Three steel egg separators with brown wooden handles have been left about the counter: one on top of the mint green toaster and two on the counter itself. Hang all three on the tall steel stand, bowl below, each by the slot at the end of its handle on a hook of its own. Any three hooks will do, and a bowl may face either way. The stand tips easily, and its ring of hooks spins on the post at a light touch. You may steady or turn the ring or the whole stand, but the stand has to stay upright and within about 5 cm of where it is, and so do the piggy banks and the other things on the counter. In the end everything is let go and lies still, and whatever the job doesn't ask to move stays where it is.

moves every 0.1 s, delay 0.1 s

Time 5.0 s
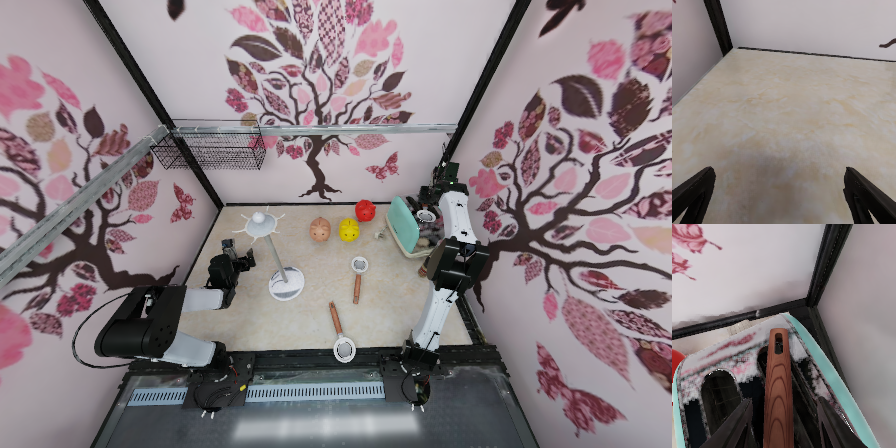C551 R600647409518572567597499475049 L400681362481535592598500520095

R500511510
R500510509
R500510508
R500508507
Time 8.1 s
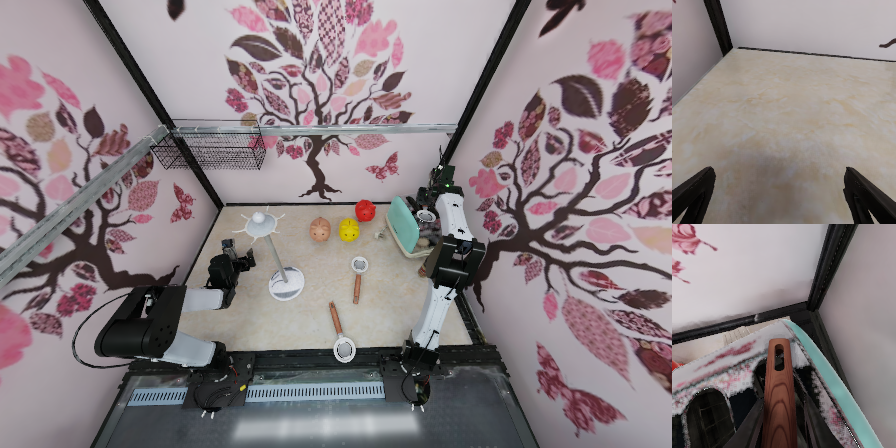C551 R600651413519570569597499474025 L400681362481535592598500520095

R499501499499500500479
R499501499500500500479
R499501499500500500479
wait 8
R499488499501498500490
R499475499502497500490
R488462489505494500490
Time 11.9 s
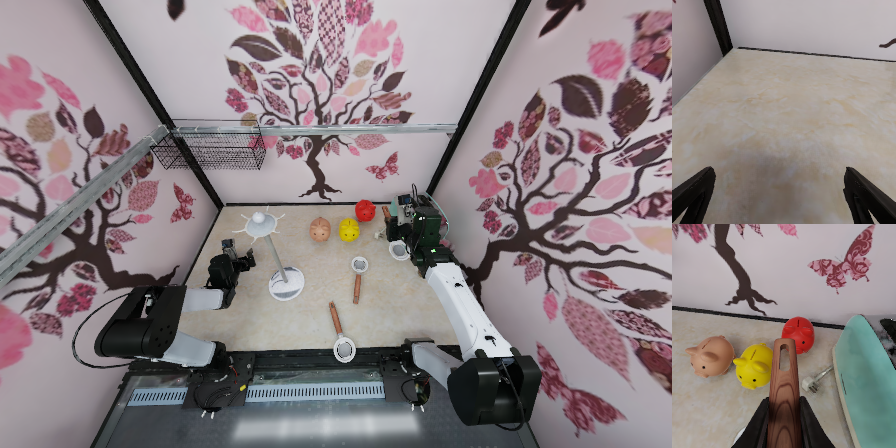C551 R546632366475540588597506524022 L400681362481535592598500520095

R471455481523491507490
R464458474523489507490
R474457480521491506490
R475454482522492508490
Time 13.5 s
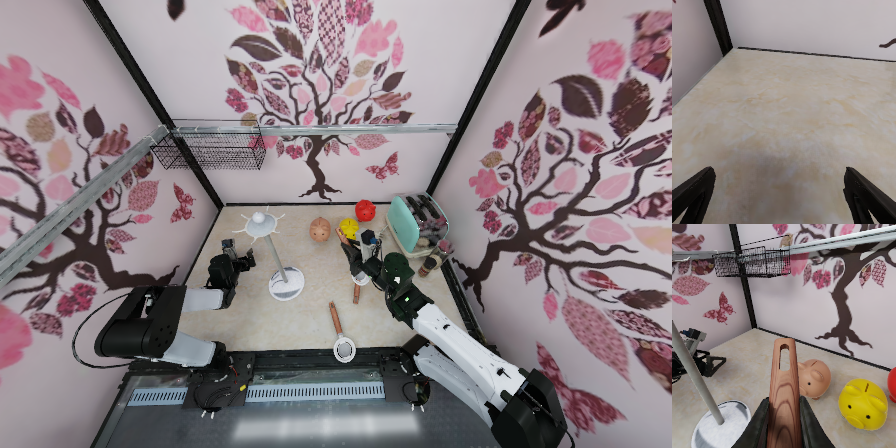C551 R505629339436503577576508564022 L400681362481535592598500520095

R475455475522493518490
R477455475522493518490
R477452474523493519490
R482452475522494519490
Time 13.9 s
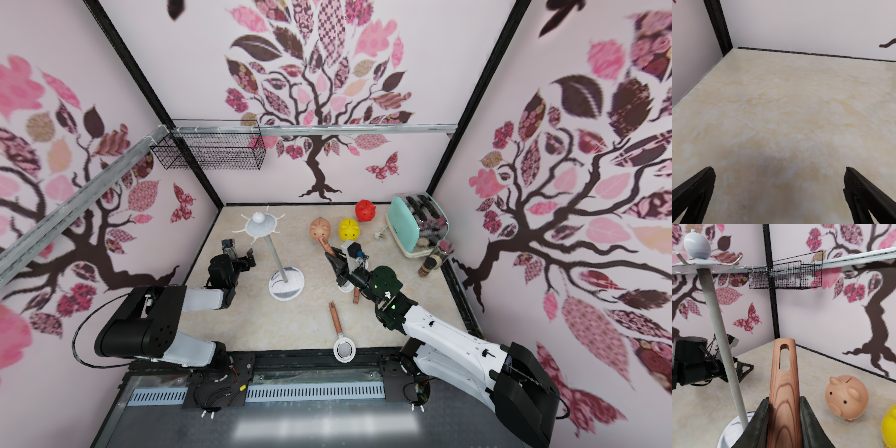C551 R492629331427492568567507573022 L400681362481535592598500520095

R482452475521494519490
R485452476521495519490
R486453476520495519490
R495455482517497517490
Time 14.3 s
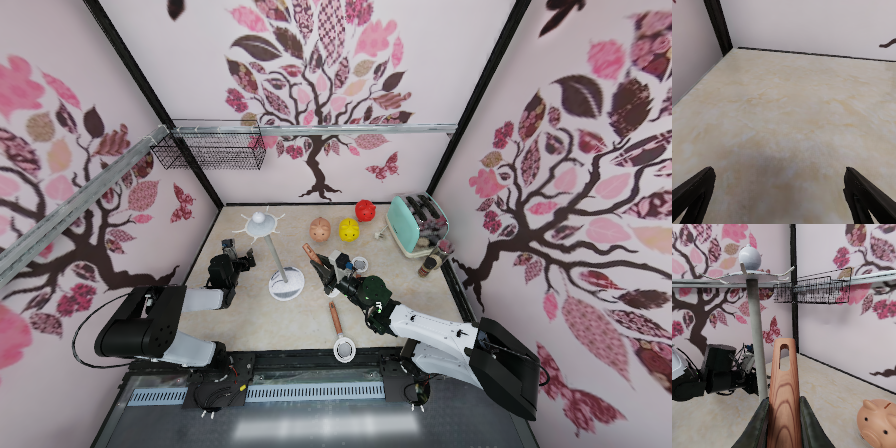C551 R481628324421481559559505581022 L400681362481535592598500520095

R499455486516498516490
R501455488515499516490
R498459488514498515490
R498459490513499514490
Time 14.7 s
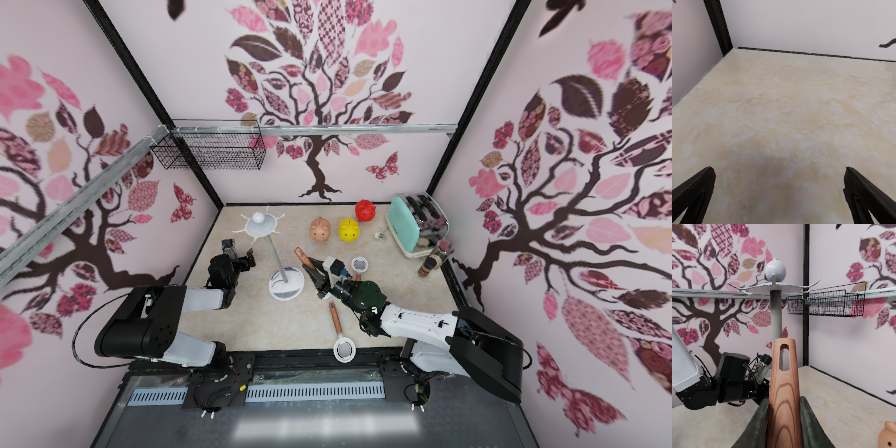C551 R477627320420473553555502584022 L400681362481535592598500520095

R500457491512499514490
R501454491512499514490
R504453493512500514490
R503453497511501513490
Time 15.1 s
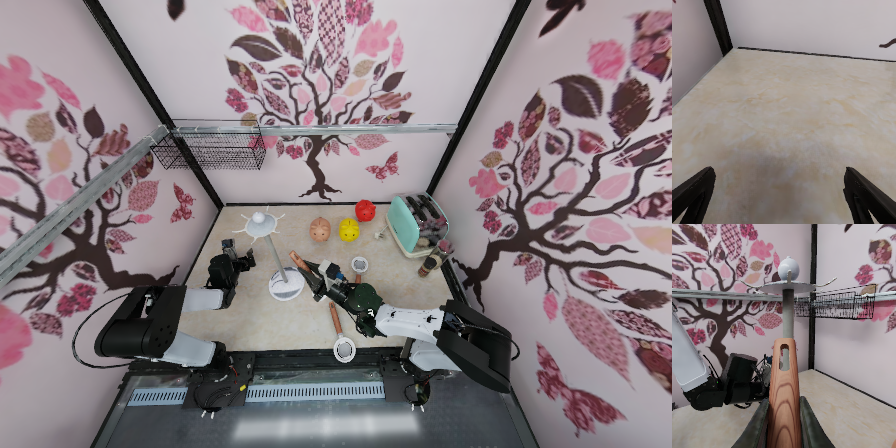C551 R474627318419470550552501585022 L400681362481535592598500520095

R502454499510501512490
R502456499509501512490
R504459498509501511490
R506463497508501510490
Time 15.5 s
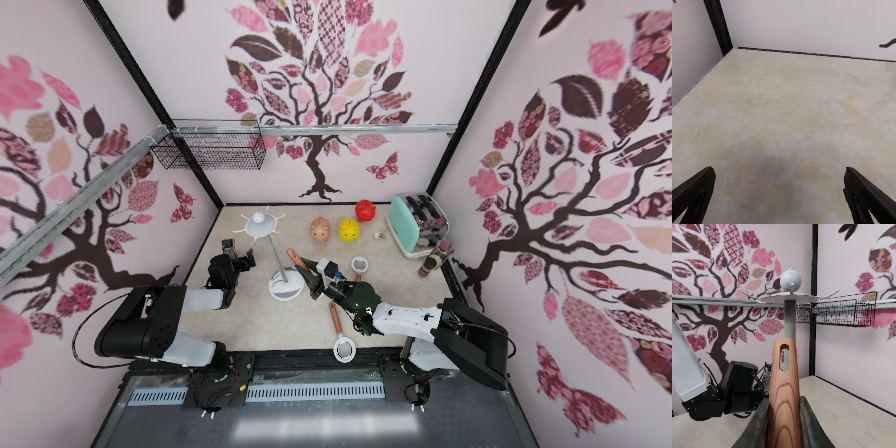C551 R472624319419468550552501585022 L400681362481535592598500520095

R507463497508501510490
R507463497508501510490
R507463497508501510490
R507466497508501510490
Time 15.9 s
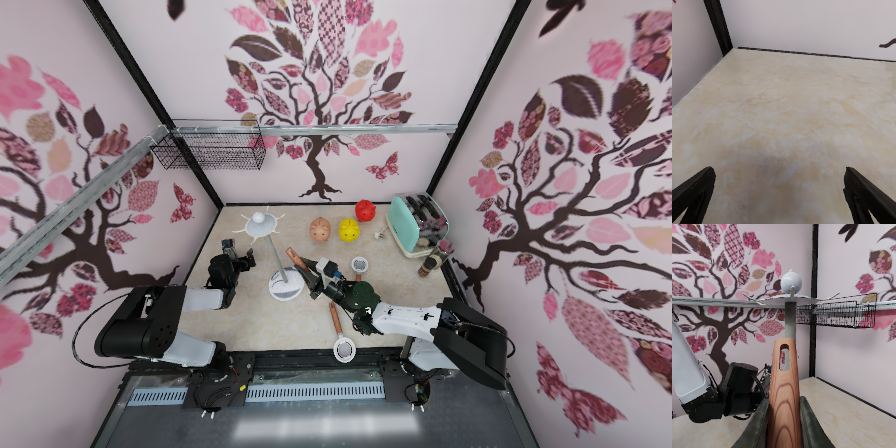C551 R472622319420466549552500585022 L400681362481535592598500520095

R507474497506501508490
R506483497504501505490
R504492499
R501498500
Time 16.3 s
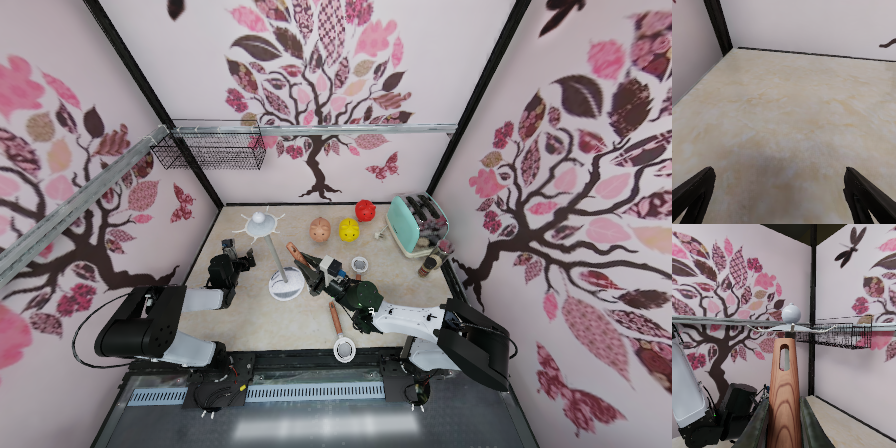C551 R474614318423457547553499585022 L400681362481535592598500520095

R499503501
R499504502
R498504501
R498504501
R498504501
R498504501
R498504501
R498504501
R498504501
R498504501
R499503500
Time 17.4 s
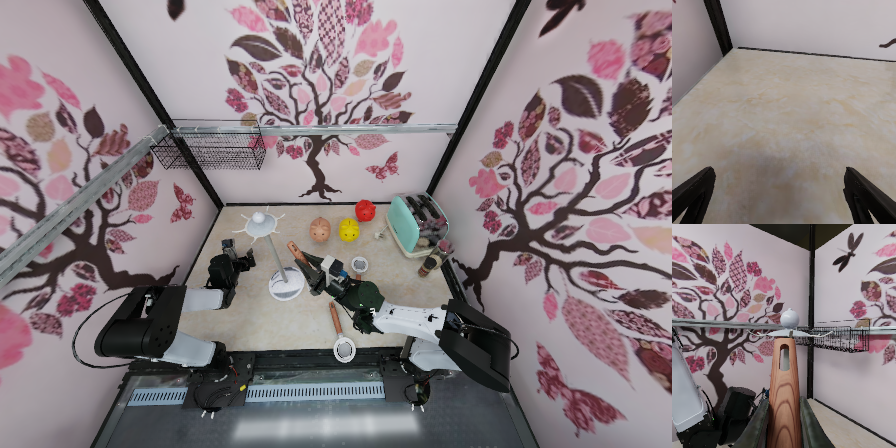C551 R474614318424456548553499585022 L400681362481535592598500520095

hold
hold
hold
hold
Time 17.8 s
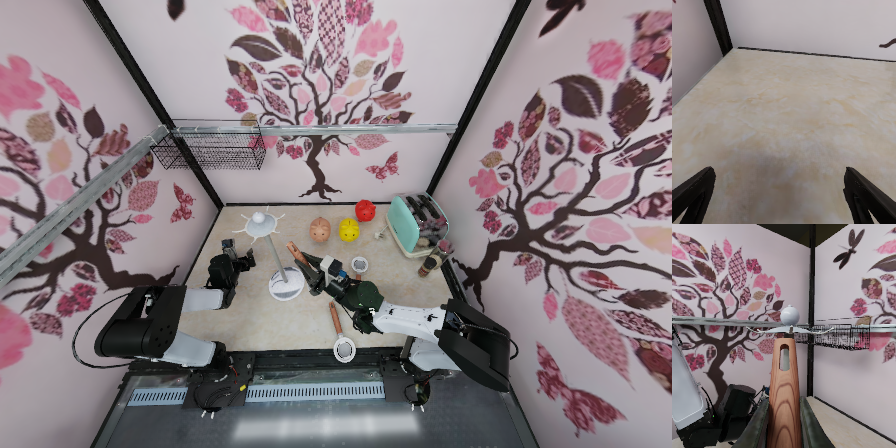C551 R474615318423457548553499585022 L400681362481535592598500520095

hold
R497491504
R495482509500499500490
R492477512
R491478511501498500490
R491489509
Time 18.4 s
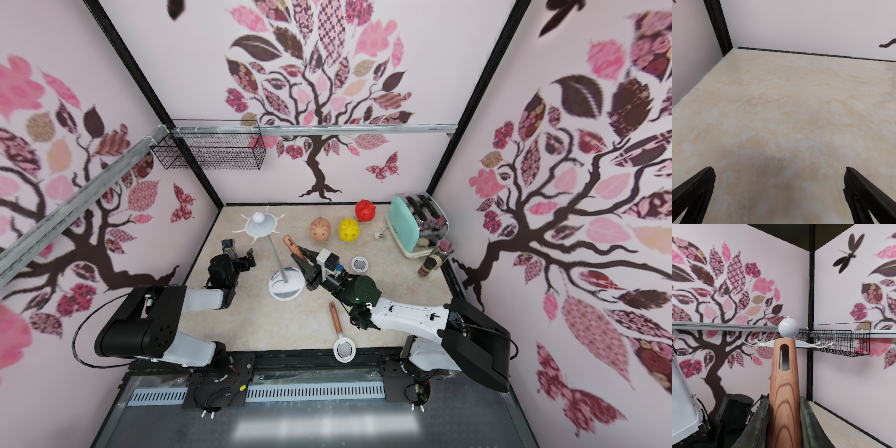C551 R472609320424456548554499584022 L400681362481535592598500520095

R491498507499497498490
R490505507498498498490
R492506506498498498490
R495503504
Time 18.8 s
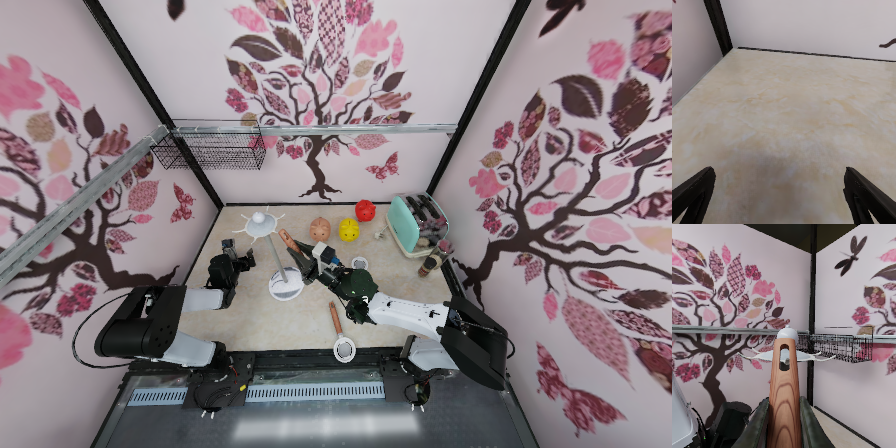C551 R469607322423456547553498585022 L400681362481535592598500520095

R498501502
hold
hold
hold
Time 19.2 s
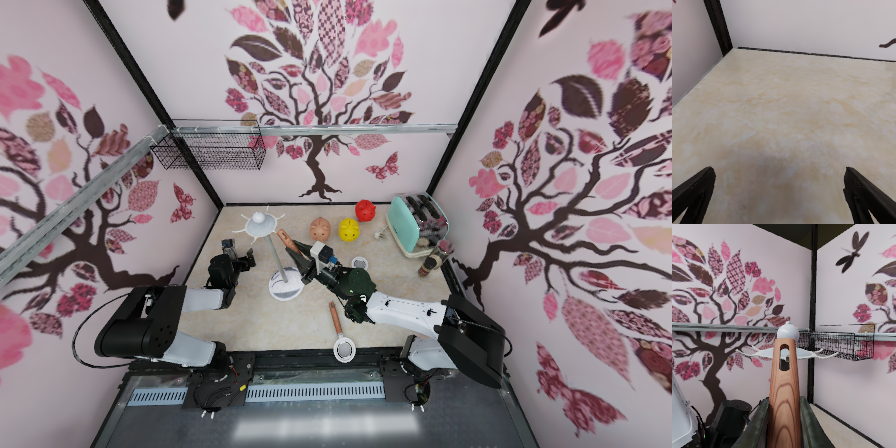C551 R469607323423457547553498585022 L400681362481535592598500520095

hold
hold
hold
hold
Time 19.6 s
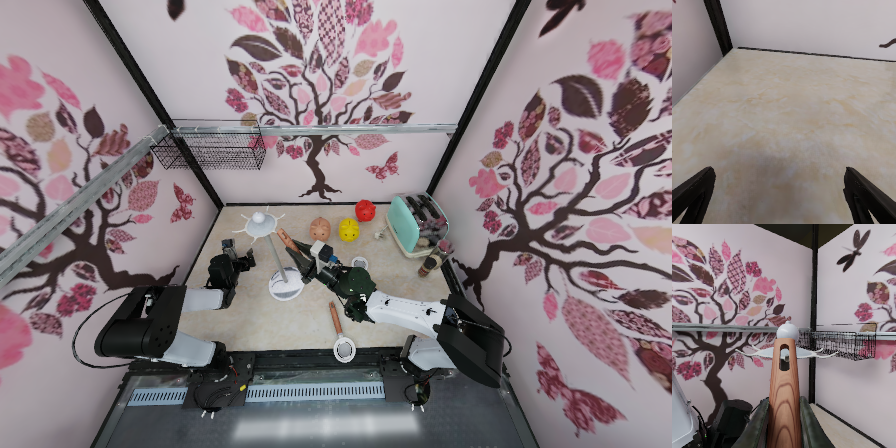C551 R469607323422457546552499586022 L400681362481535592598500520095

hold
R500499502
R500499503
R499499503
R498500502
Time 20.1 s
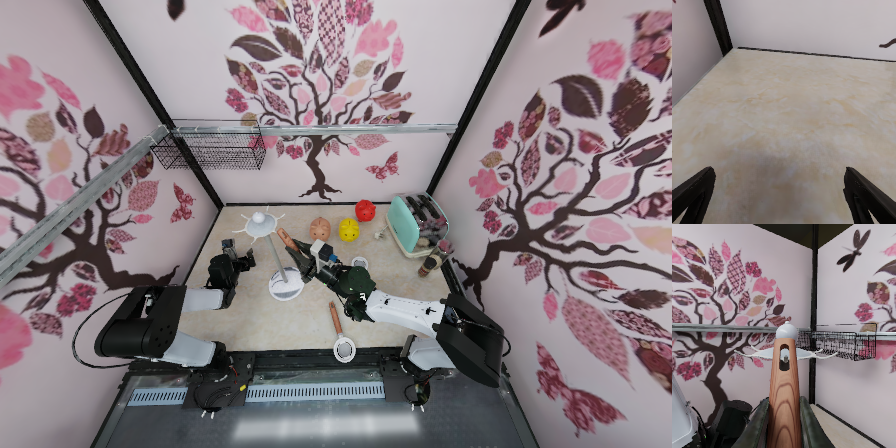C551 R468607324422457546552499586022 L400681362481535592598500520095

R496500502
R496500503
R495500503
R495500503
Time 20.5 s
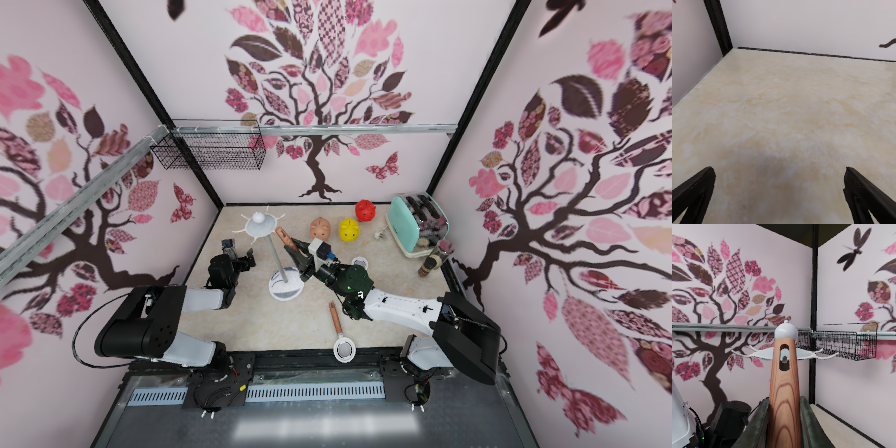C551 R467607325422458546552499586022 L400681362481535592598500520095

R496502502
R496503502
R498502501
R498501500
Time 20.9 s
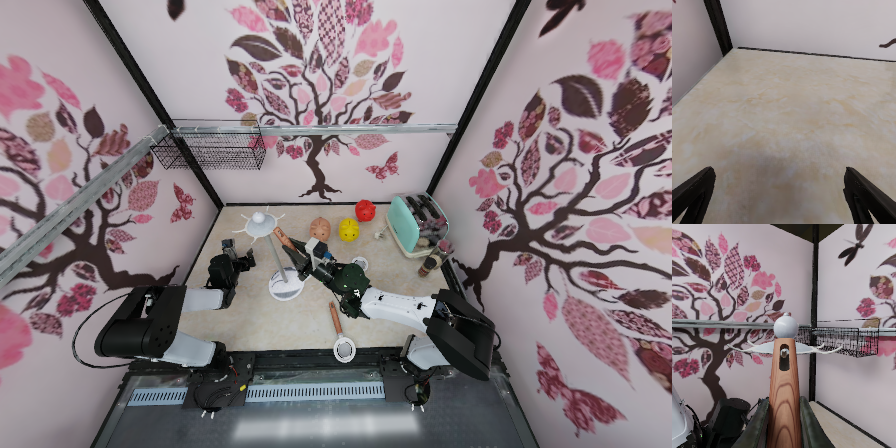C551 R465610326421459547552499586022 L400681362481535592598500520095

R499499500502500503490
R499499500502500503490
hold
R501498499
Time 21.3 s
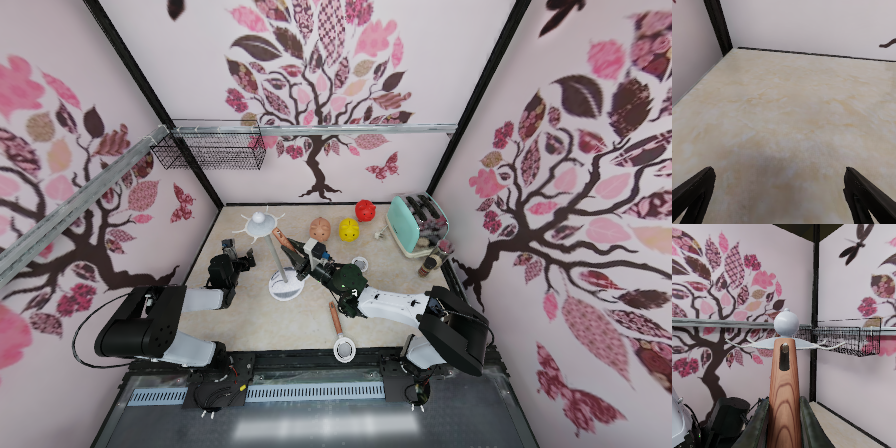C551 R464610326422458546551499586022 L400681362481535592598500520095

R501498499
R501498499
R501498499
R501498499
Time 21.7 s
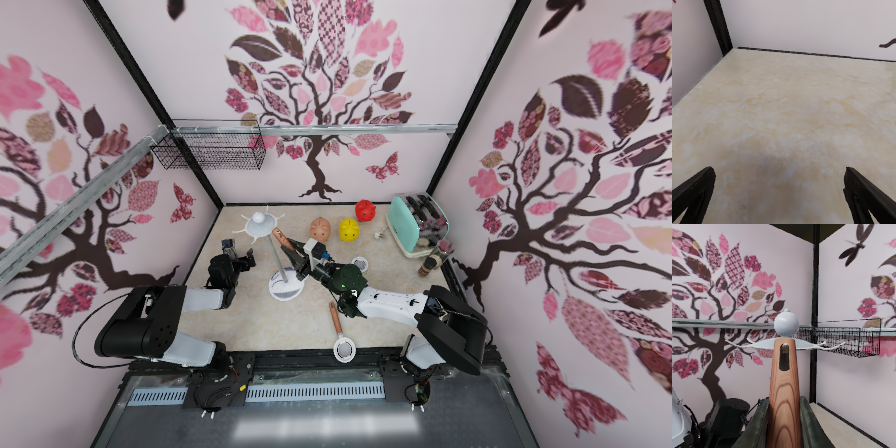C551 R464610326422458546551499586022 L400681362481535592598500520095

hold
hold
hold
hold
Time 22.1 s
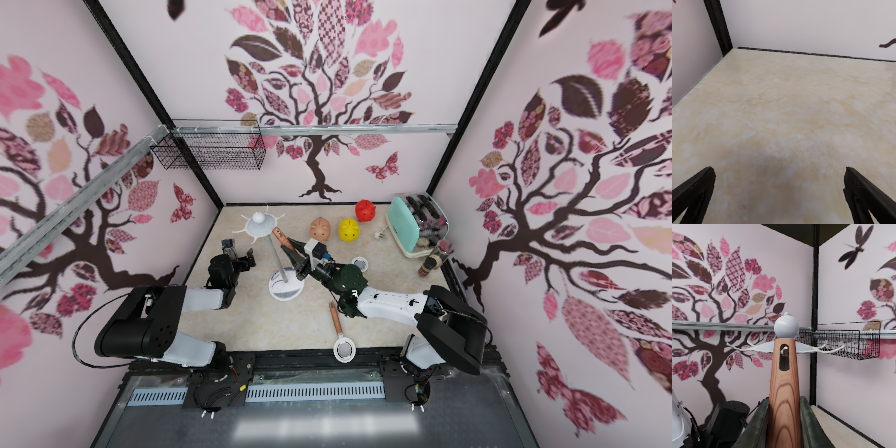C551 R464610326422457546551499586022 L400681362481535592598500520095

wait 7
R500501500500500499517
R500501500500500499517
R500502500500500499515
hold
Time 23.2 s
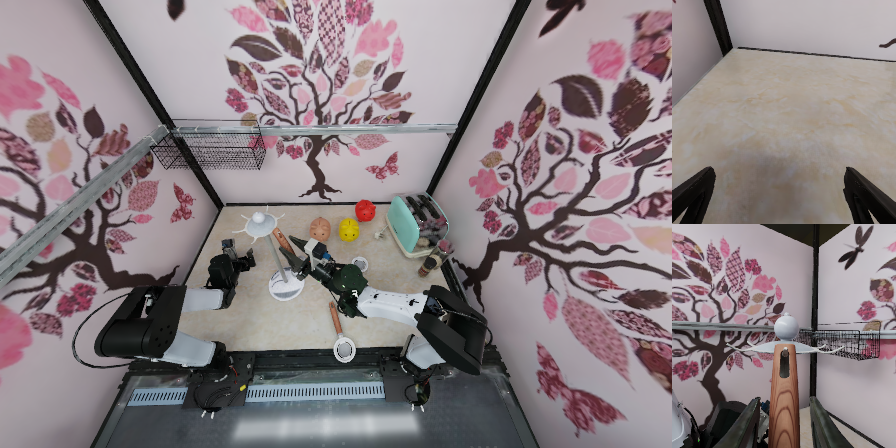C551 R464610326422457546551499586037 L400681362481535592598500520095

hold
hold
hold
hold
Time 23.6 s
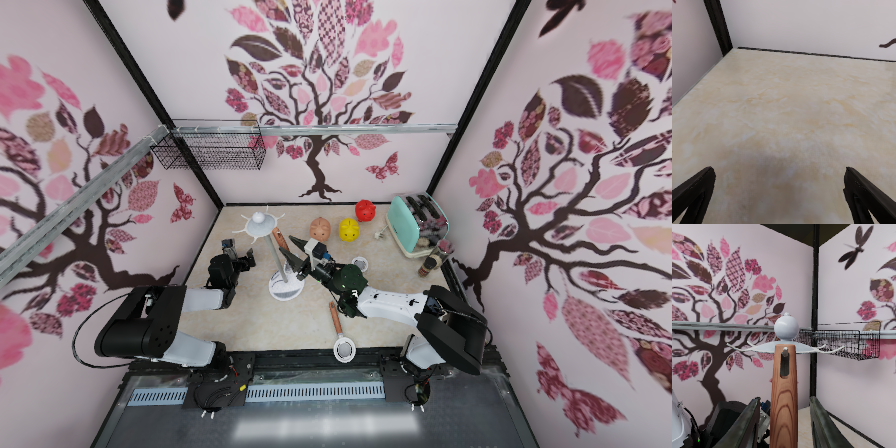C551 R464610326422457546551499586037 L400681362481535592598500520095

R495502502
R490501504
R485501506
R482500508
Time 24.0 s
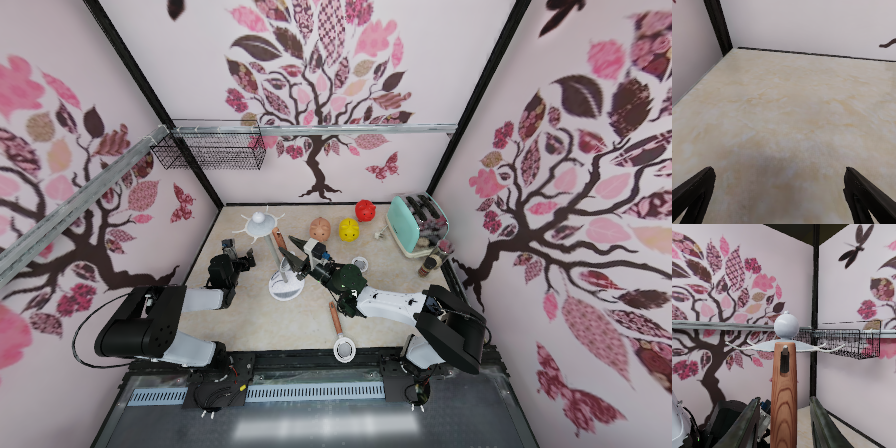C551 R464610327422457546551499586037 L400681362481535592598500520095

R482499507
R482499505
R483499499
R485499495
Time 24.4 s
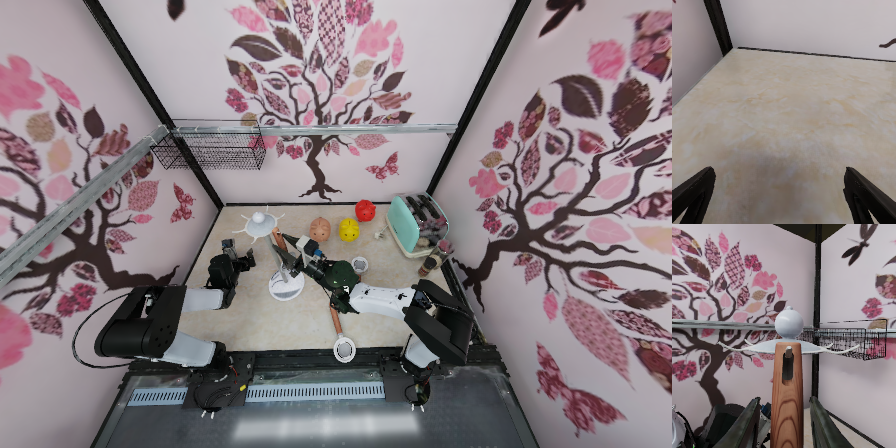C551 R459610328422457545551499586037 L400681362481535592598500520095

R486499492
R486499491
R489500496
R490501497
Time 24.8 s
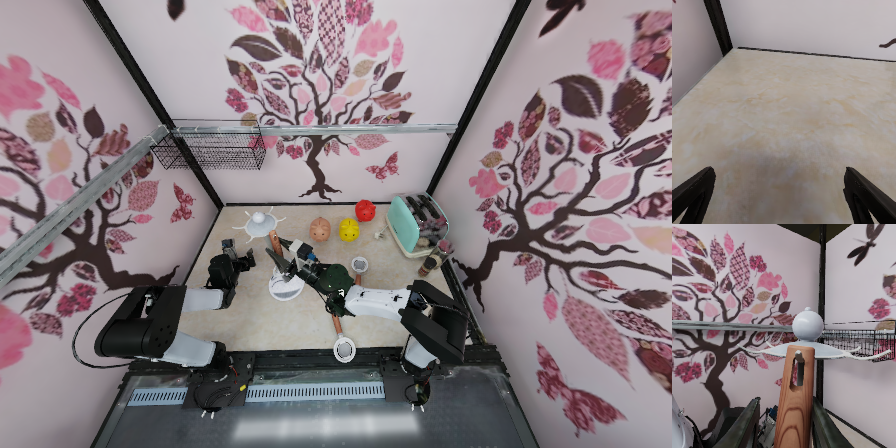C551 R455610325422456544550499587037 L400681362481535592598500520095

R490501499499503499500
R489501498
R488501497
R488501498
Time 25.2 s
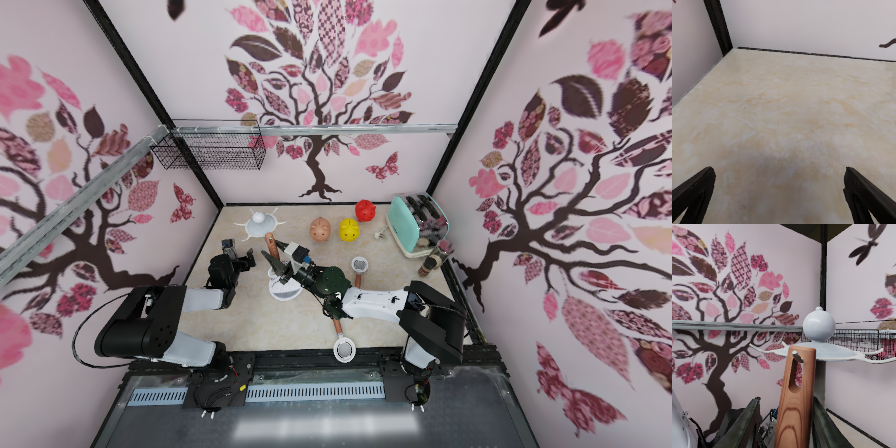C551 R453610324422457545550499586037 L400681362481535592598500520095

R488501498
R489501499
R492501500
R494501501
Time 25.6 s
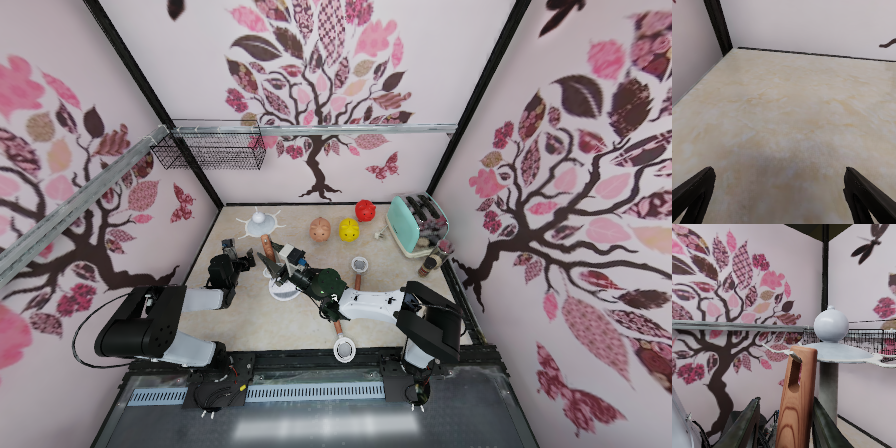C551 R451610322422457545551499586037 L400681362481535592598500520095

R495501502
R495501502
R495501502
R496501501
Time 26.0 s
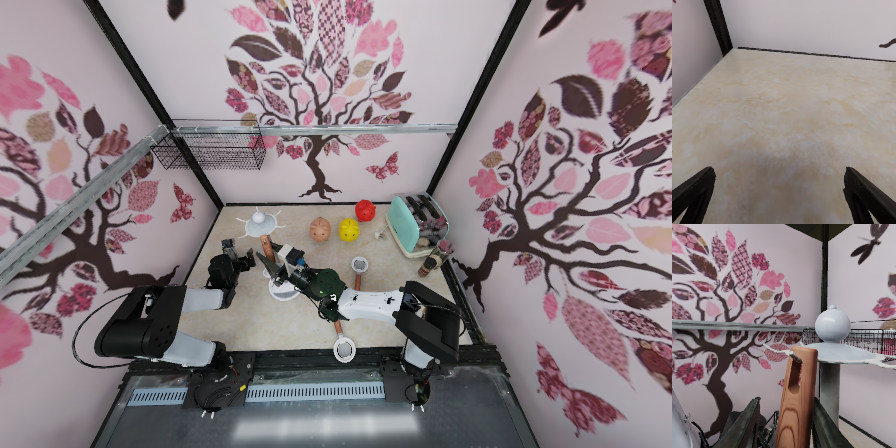C551 R450610322422457546551499586037 L400681362481535592598500520095

R498502501
hold
hold
hold
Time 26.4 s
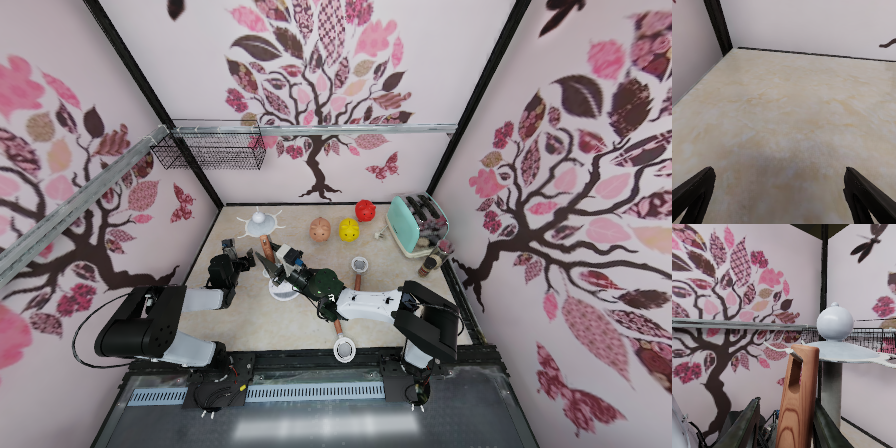C551 R449610322422458547552499585037 L400681362481535592598500520095

R512499493501500500520
R524499487501501499520
R537501481501502497511
R546498478502502496500
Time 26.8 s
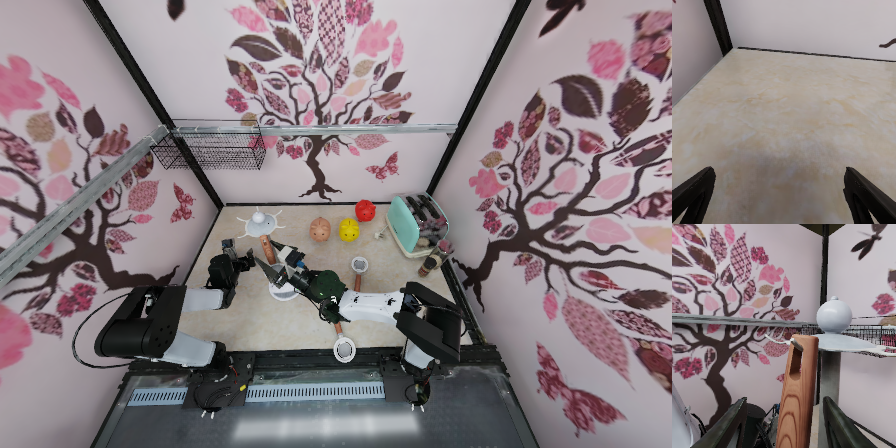C551 R452612321421460547552498585057 L400681362481535592598500520095

R547497478503502496500
R544509485503503491500
R540523491503503486500
R532528496502503485500
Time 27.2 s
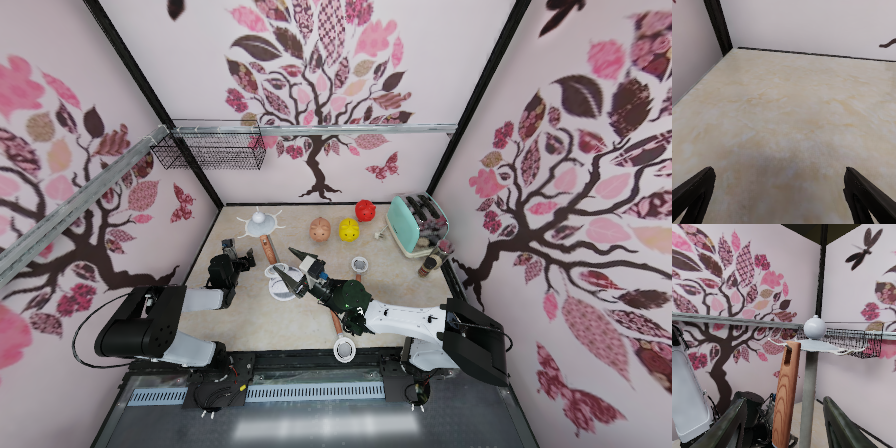C551 R466610314421461547554493584057 L400681362481535592598500520095

R529535500502503482500
R528540502503502480500
R525540502503501480500
R526542501503501479500
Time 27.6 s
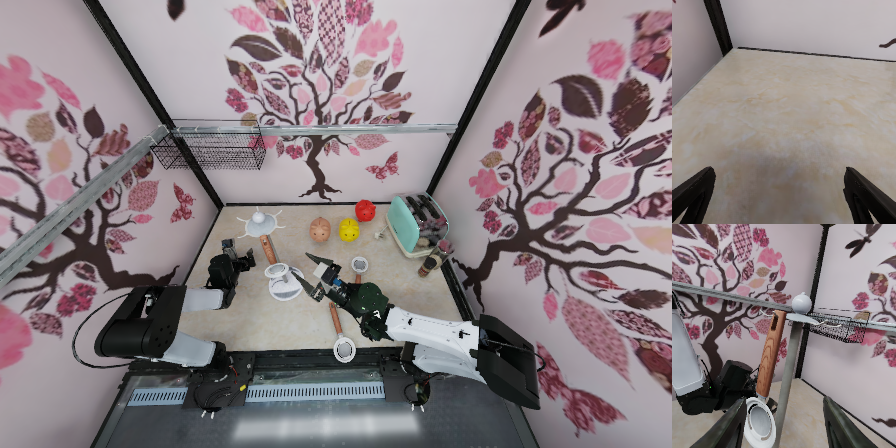C551 R476618314419472551557482581057 L400681362481535592598500520095

R526544500503500478500
R525543500503500479500
R526544500503500478500
R526546499503500477500
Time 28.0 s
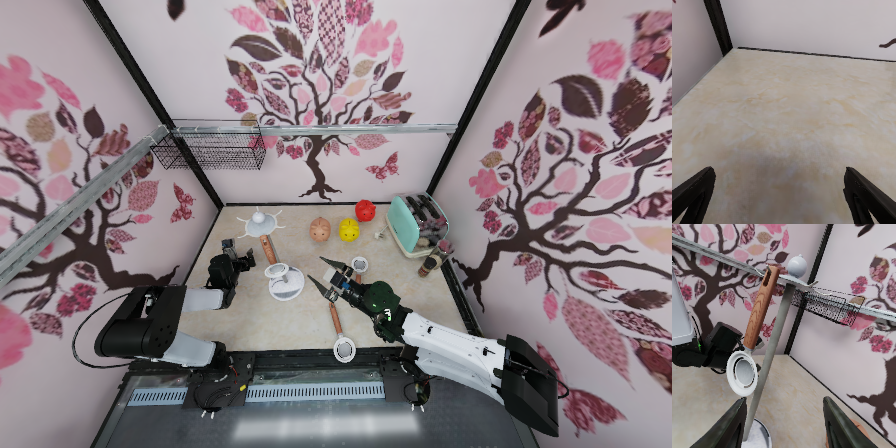C551 R484627316417485553555469577057 L400681362481535592598500520095

R524544498502500479500
R525545498502499478500
R526548499501498476500
R522542499500497480500
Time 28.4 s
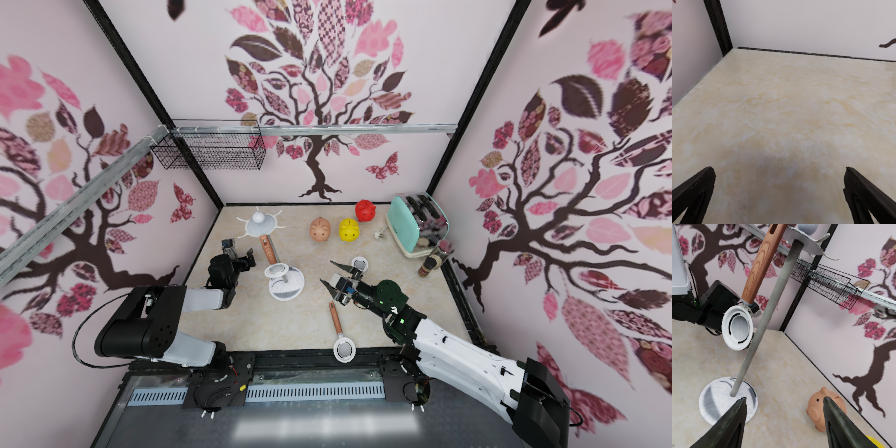C551 R493636318417499556551456574057 L400681362481535592598500520095

R522543497500496479500
R522545496500494477500
R525547497499493474500
R524546496499491473500
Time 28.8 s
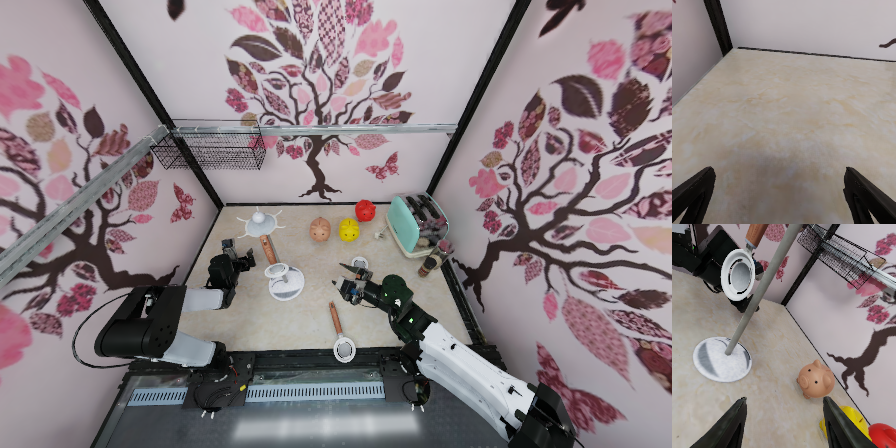C551 R501646321420515558541445572057 L400681362481535592598500520095

R520539494498489474500
R517530494499487476500
R515526495498486476500
R514527495498485476500
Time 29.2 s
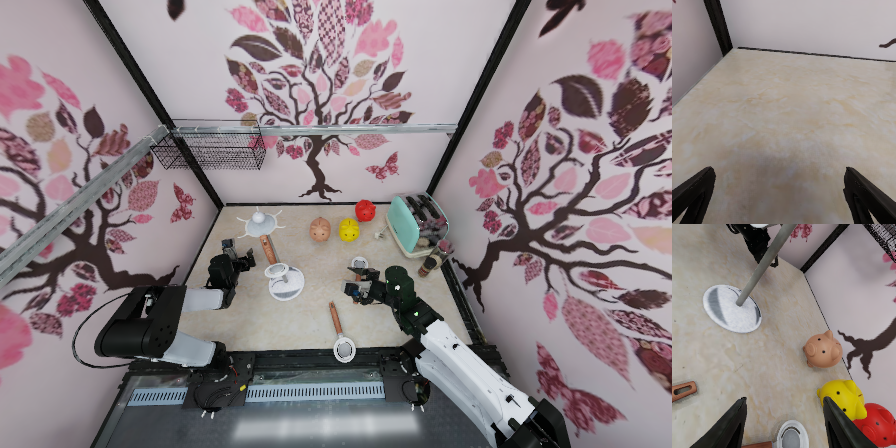C551 R508657322424537554522437575057 L400681362481535592598500520095

R513524494497484477500
R512523494496483478500
R511520494495483478500
R509518493494482479500
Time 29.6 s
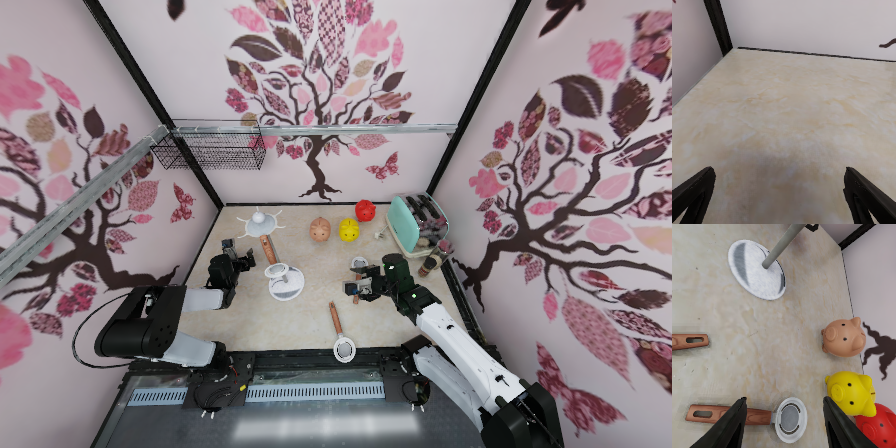C551 R513665324431558544497437578057 L400681362481535592598500520095

R509516493493482479500
R510514494493483478500
R511514495492484478500
R512515494491484477500
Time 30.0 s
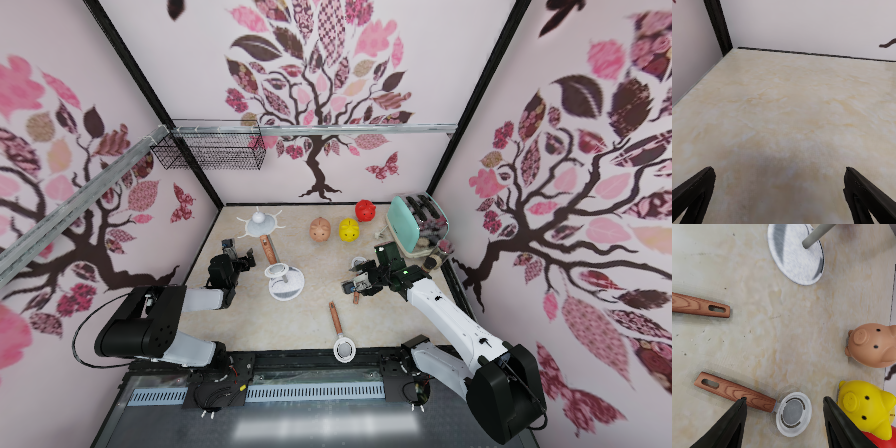C551 R515670326440575529471446579057 L400681362481535592598500520095

R513516493490484477500
R512515491490484476500
R512514490489484476500
R513514490489485476500
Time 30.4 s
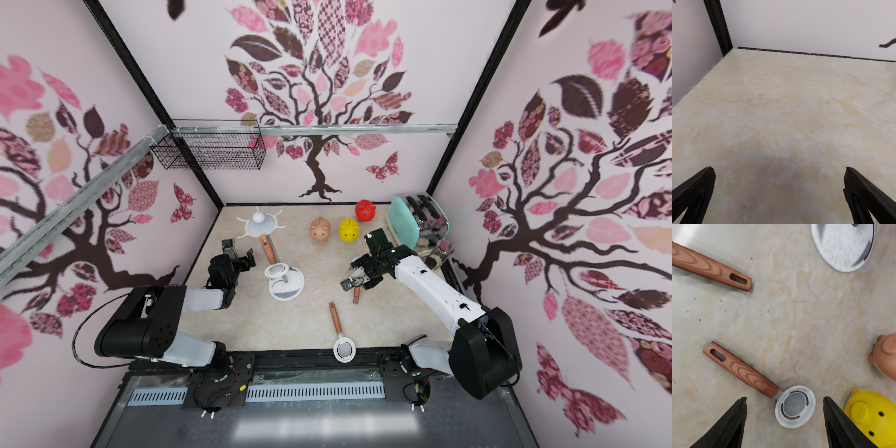C551 R517673328456588516449461576057 L400681362481535592598500520095

R515514491489485476500
R516514490489486476500
R517513489489487478500
R517511489489489480500
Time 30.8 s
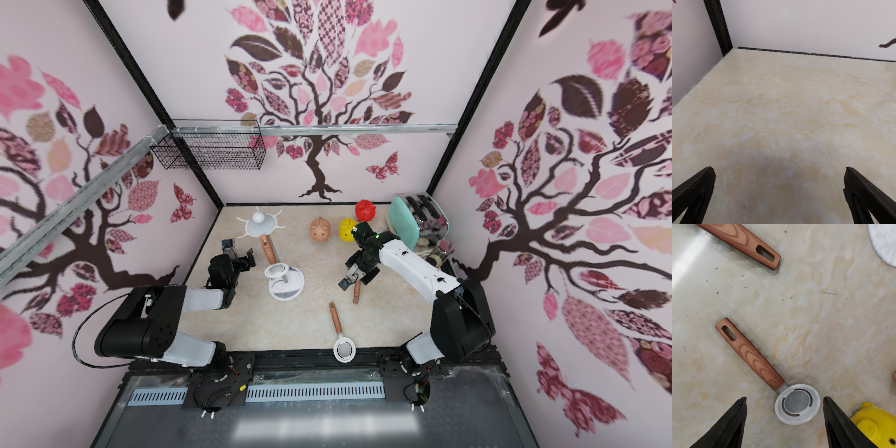C551 R518677330475597505431478569057 L400681362481535592598500520095

R516509488490491484500
R514508487492494489500
R513508486493496492500
R512509486494498494500
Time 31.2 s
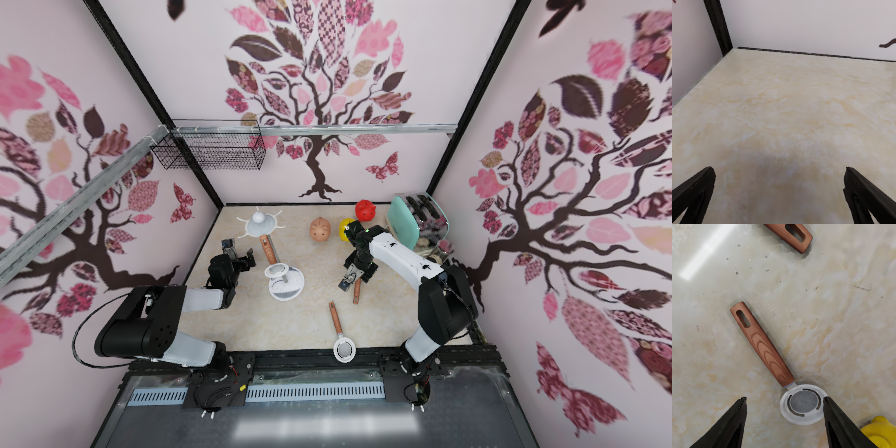C551 R521680331488599499423491564057 L400681362481535592598500520095

R510508486493499495500
R509507486493499497500
R508506485493499497500
R507505485494500498500
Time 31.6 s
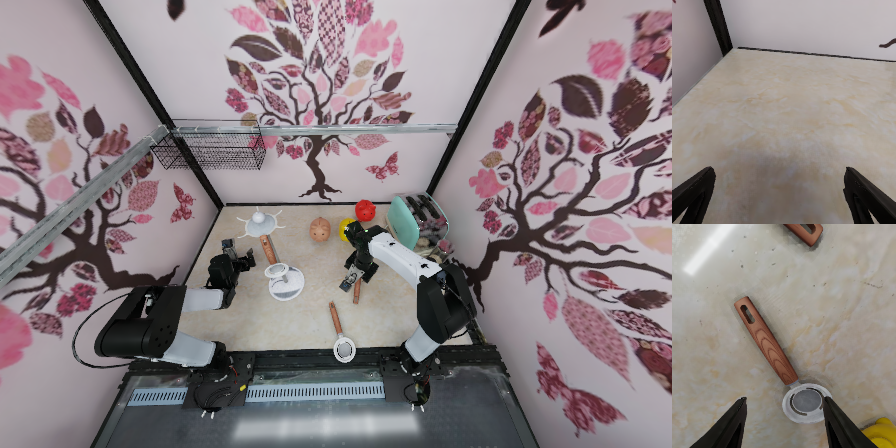C551 R522681331490600499422493562057 L400681362481535592598500520095

R507505485494500498500
R507505485493500498500
R507504486494500498500
R505502489495500499500
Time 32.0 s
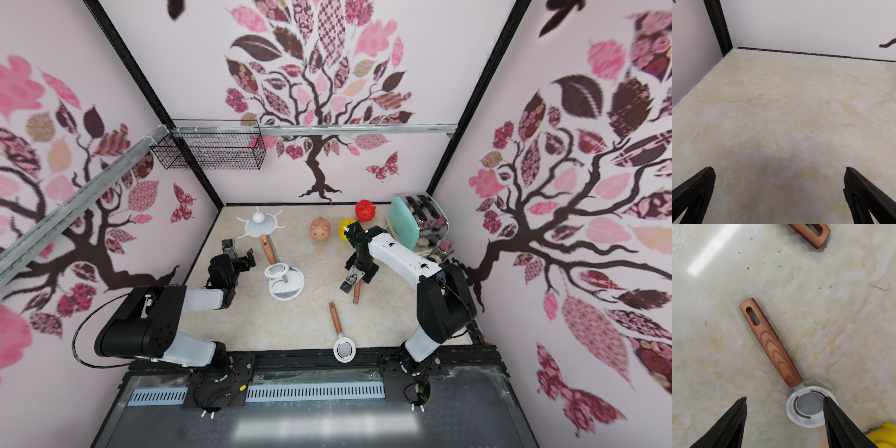C551 R523681329492600497422495562057 L400681362481535592598500520095

R502502493497500499500
R500500496
hold
hold
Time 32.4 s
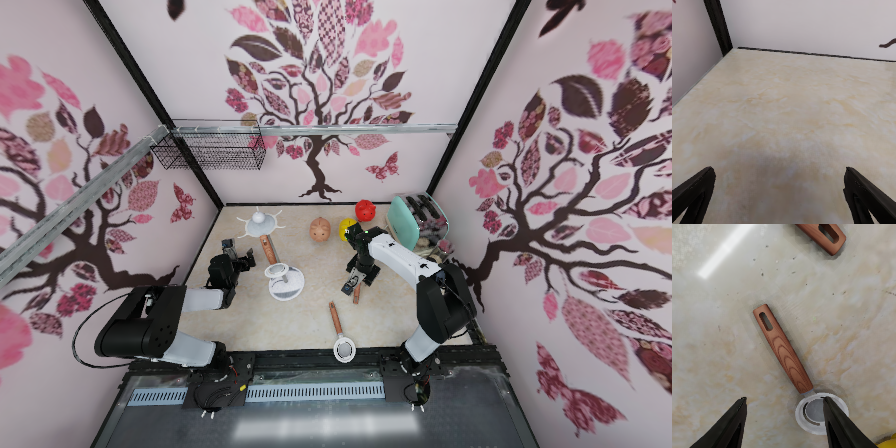C551 R524682327493600494422499562057 L400681362481535592598500520095

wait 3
R498514499
R498527497
R497533497
R493531503503499502500
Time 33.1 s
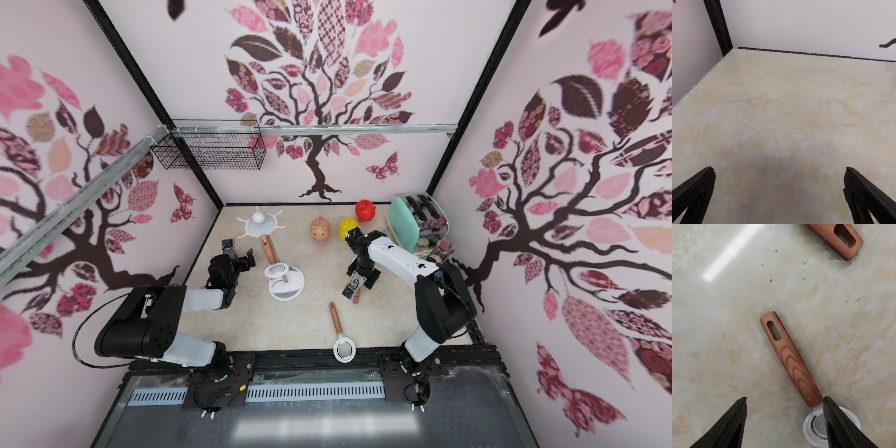C551 R525687324494599491421501562057 L400681362481535592598500520095

R491526508504500503500
R491522509504500503500
R492518509504500502500
R492515508504500502500
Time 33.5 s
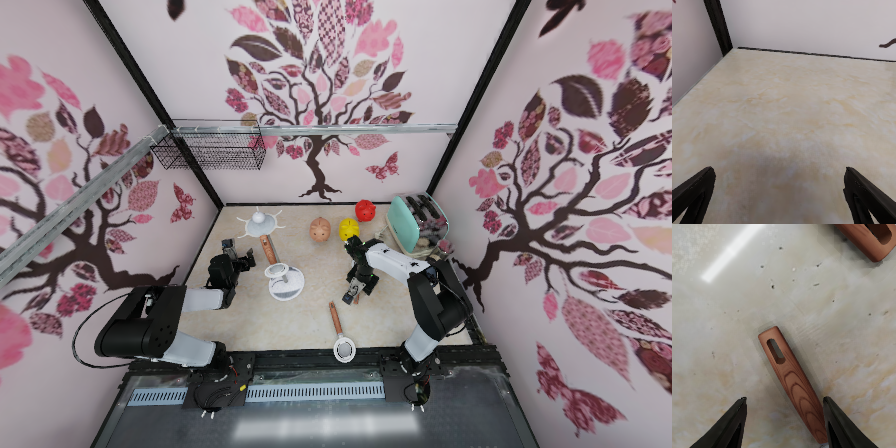C551 R525694323494599491421501561057 L400681362481535592598500520095

R493513507503500502500
R494513507
R495512506
R495512505
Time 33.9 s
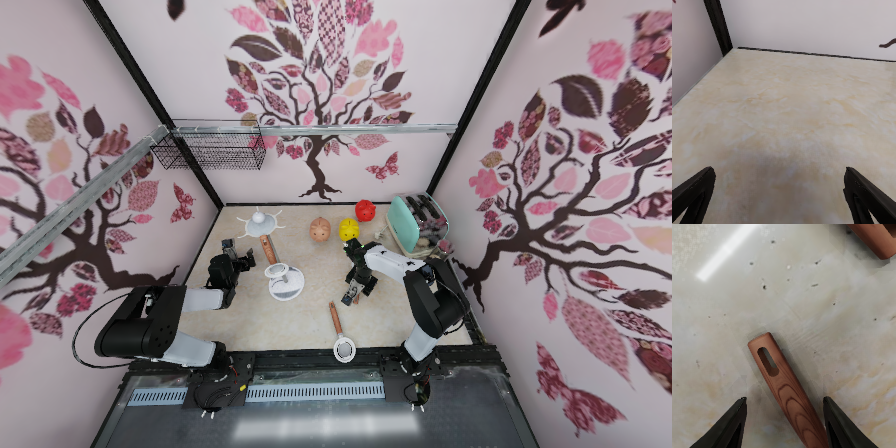C551 R524698324493599492420500561057 L400681362481535592598500520095

R496511505
R496508505
R496505505
R496503505
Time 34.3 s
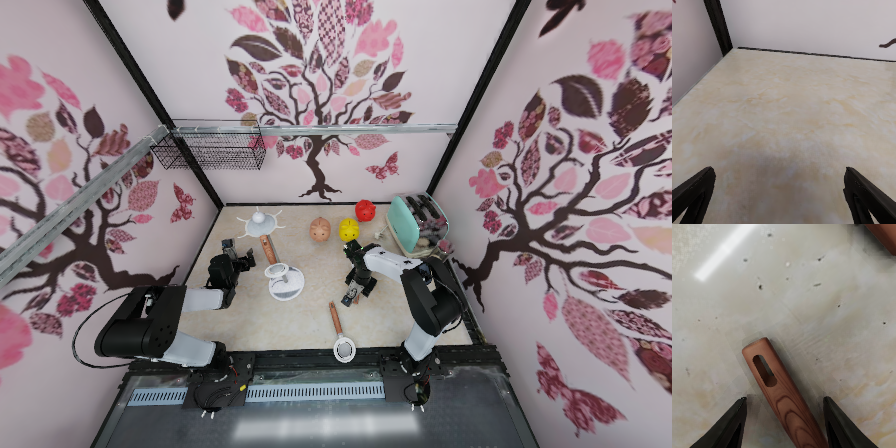C551 R524700324493599492420499561057 L400681362481535592598500520095

R496503504
R496503504
R497503503
R498502502
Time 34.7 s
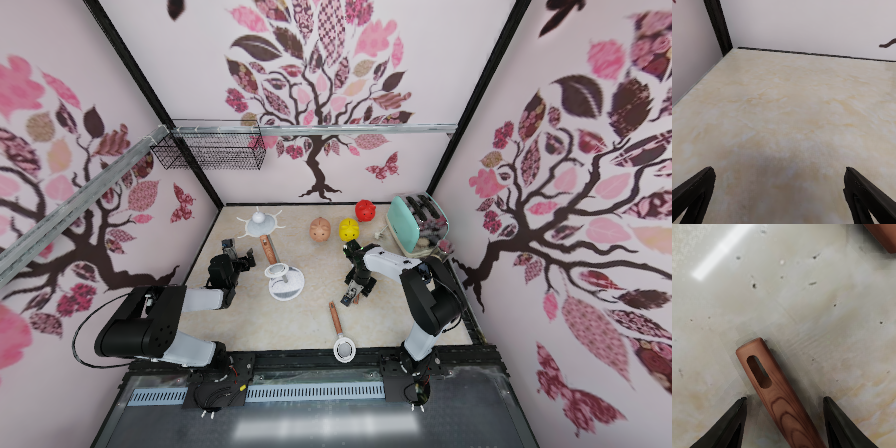C551 R523701324493599493420498561057 L400681362481535592598500520095

R499501502
hold
hold
hold
